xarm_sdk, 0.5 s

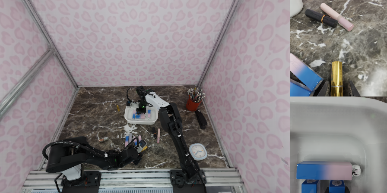R 439 -14 25, 1 34 -94, 100 -6 -1, 19. L 147 -45 25, 50 -60 -63, -77 -64 0, 28. Camera -115 -56 885, 64 -1 -77, -1 -100 1
right.set_servo_cartesian([439.1, -14.2, 25.0, -179.6, -19.7, 86.4])
right.set_gripper_position(169)
left.set_servo_cartesian([147.1, -44.9, 24.9, -179.9, -51.2, -50.6])
left.set_gripper_position(250)

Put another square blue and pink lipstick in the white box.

right.set_servo_cartesian([439.1, -14.1, 25.0, -179.5, -19.8, 86.4])
right.set_gripper_position(0)
left.set_servo_cartesian([147.0, -42.0, 15.3, -179.8, -51.2, -50.8])
left.set_gripper_position(242)
